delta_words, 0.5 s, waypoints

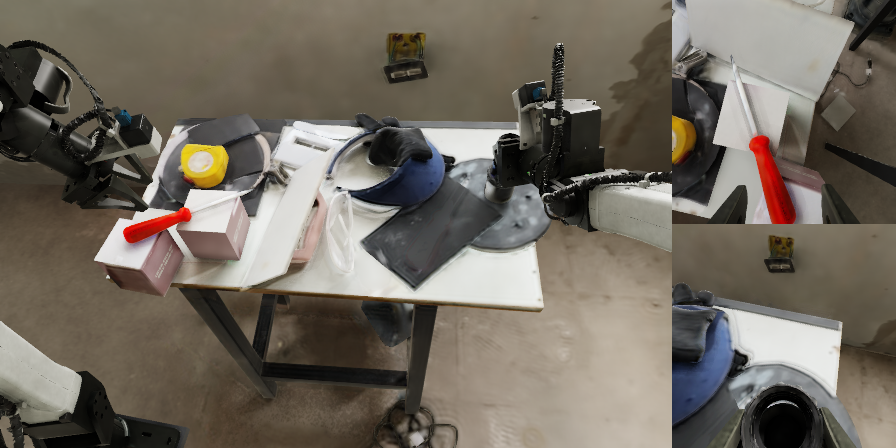R 239 589 551, -12 52 85, 99 0 15, 44. L -325 503 429, 53 85 5, 8 0 -100, 46. Camera 710, -7 82 57, 100 9 0

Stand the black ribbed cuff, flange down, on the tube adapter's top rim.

R down 18 near 4 tipnear 1 close 4 L right 0 open 1
